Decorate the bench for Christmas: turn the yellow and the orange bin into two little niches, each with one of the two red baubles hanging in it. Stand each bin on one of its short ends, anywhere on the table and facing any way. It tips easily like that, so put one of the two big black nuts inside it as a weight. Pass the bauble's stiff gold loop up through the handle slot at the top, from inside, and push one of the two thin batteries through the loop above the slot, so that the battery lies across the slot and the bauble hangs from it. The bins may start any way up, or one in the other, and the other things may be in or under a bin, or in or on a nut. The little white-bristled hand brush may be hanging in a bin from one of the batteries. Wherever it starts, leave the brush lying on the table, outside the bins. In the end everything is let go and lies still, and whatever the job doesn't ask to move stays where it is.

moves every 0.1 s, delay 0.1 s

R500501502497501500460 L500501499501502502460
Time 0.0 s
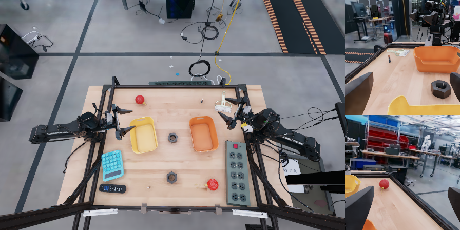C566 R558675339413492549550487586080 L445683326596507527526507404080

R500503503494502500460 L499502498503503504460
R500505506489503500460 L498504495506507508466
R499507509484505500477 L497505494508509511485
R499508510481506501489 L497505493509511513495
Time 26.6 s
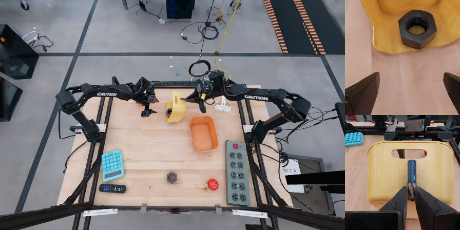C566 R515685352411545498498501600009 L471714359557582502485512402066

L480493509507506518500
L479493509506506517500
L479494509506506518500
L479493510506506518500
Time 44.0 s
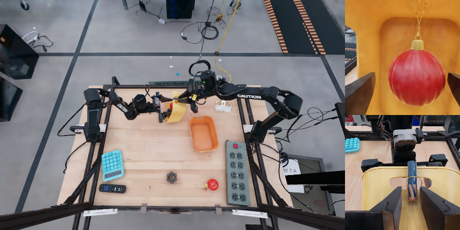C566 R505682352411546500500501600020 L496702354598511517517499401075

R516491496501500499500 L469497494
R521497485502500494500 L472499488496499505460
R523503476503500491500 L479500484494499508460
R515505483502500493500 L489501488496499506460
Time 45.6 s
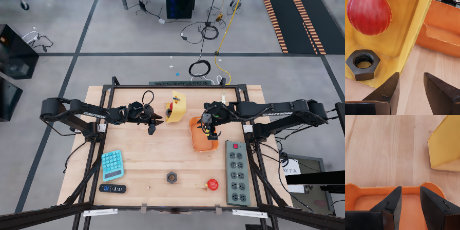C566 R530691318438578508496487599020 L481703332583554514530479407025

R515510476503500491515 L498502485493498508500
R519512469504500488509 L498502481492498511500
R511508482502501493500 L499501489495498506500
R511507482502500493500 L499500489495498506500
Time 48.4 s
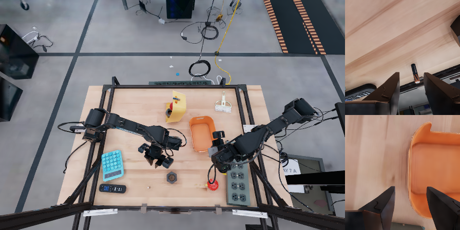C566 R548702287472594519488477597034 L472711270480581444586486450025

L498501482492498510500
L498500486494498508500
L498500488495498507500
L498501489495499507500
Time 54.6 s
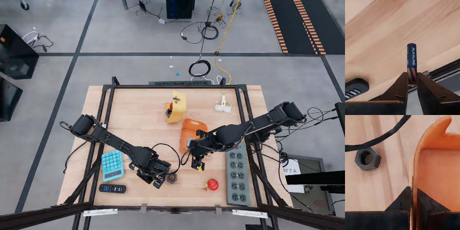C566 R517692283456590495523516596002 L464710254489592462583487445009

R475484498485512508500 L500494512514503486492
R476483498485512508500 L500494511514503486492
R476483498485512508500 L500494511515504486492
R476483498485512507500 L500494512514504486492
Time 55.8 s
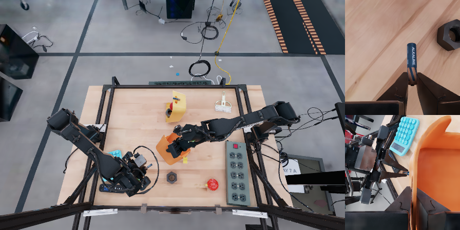C566 R490677283423561480546575547002 L463704267543589518562486423009

R490500512485511508500 L499493511514503486492
R491505511487510506500 L499492510514504486492
R492508510489509505500 L500493511514504486492
R496506505494505503500 L500496507508502492492
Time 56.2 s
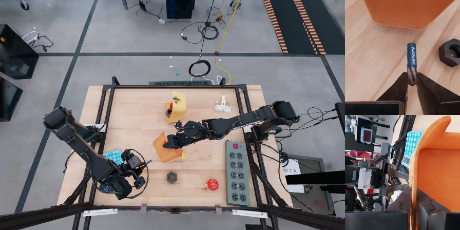C566 R486678288415549482544586525002 L462701272560574531555491417009

R499507502498502502500 L499496506507501493492
R499509501 L500495505507502492492
R499510502499501500500 L500495506508502492492
R500506501 L500496504505501495492
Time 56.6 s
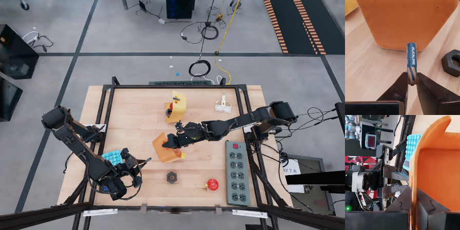C566 R485681289413546483543588521002 L462700274569562537551495414009

R500503500 L499497504505501495492
L500497504505502494492
R500501500 L500496504506502494492
R500501500 L500496504506502494492
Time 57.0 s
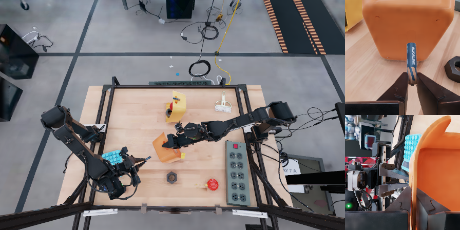C566 R485683289413547483543588520002 L462699276574554540548498413009

L500497503504501496492
L500498503503501497492
L500498502503501496492
L500498501502500497492
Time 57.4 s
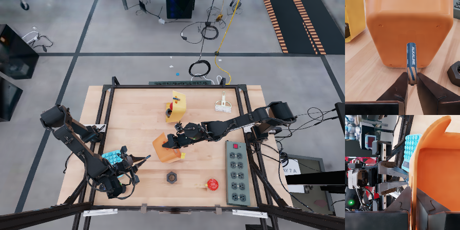C566 R485683289413546483543588520002 L462698277578547541547500412009

hold
hold
hold
hold
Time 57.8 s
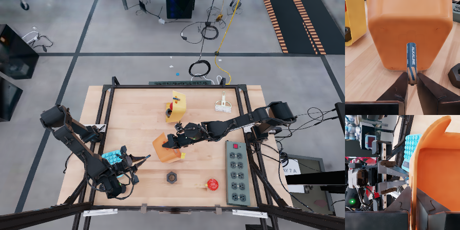C566 R485683289413546483543588520002 L462697278579545542547501412009

L506499503
L511499506
L514499508
L514499507
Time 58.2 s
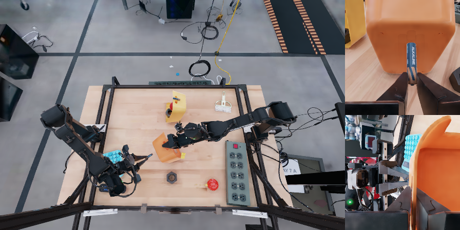C566 R485683289413546483543588520002 L465697279579545542547501412009

R500501500500500500528 L508500504
R500500500500500500528 L502500501
R500500500500500500520
hold
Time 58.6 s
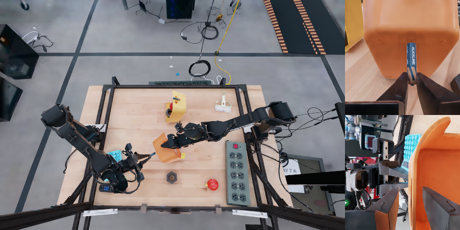C566 R485683289413546483543588520027 L467697280579545542546501411009

hold
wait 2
R505498501
R510496502
R521492503
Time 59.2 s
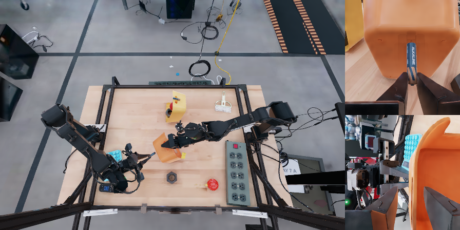C566 R486683290413546483543588520028 L467697280579546542547501411009

R530489503502499500500
R535491499507499499500
R536496495511499497500
R523500496507500498500
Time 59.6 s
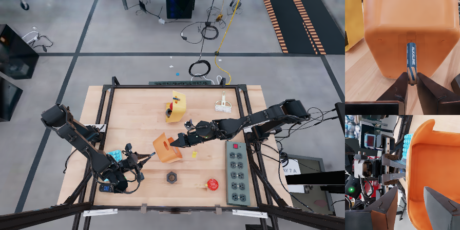C566 R498679290413548485543586525028 L467697280579546542547501411009

R522502492509499498500
R528504488514499497500
R522503490512499497500
R517507489513499497500
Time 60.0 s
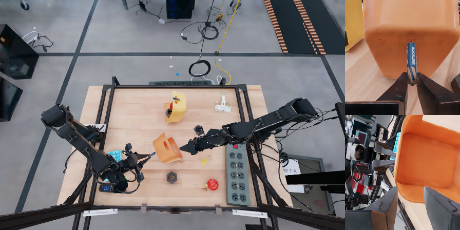C566 R508679286415553492546580539028 L467697280579546542547501411009

R518511485516499496500
R516517480520499496500
R510520479519498496500
R507522478519498496500
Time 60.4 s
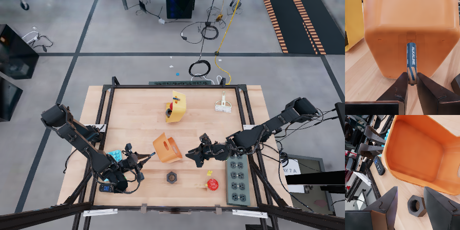C566 R514684279418557502548567557028 L467697280579546542547501411009

R507520478519498496500
R507521478519499496540
R507521478519499496540
R503523478519498496531
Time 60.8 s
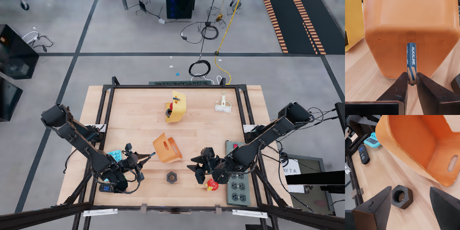C566 R517693270421560516550546573051 L467697280579546542547501411009

R499525477519498495511
R492526477517498496500
R487526479515499497500
R487524482513499498500
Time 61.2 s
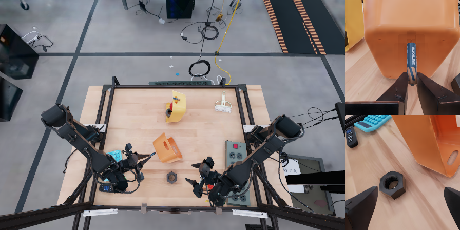C566 R516703260424559528549524584072 L467697280579546542547501411009

R488520485511499498500
R489517487509499498500
R491514489507499498500
R493511491505500499500
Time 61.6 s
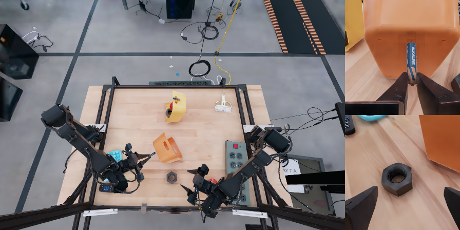C566 R511712254425556535548510587072 L467697280579546542547501411009

R494509494505500499500
R495507495504500499500
R496506496503500499500
R497505496
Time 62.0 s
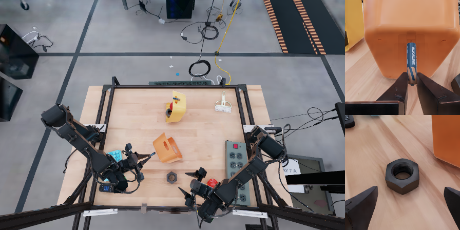C566 R509715252426555538548504588072 L467697280579546542547501411009

R498504497502499499500
R498503498
R498504498502500500500
R498504497502500500500
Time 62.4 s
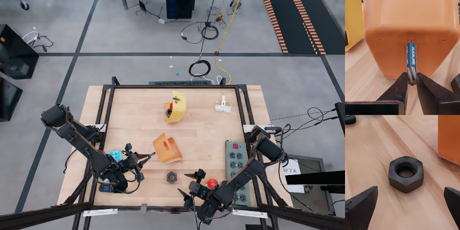C566 R508717251426555539547501588072 L467697280579546542547501411009

R498504498
R499501499
hold
hold
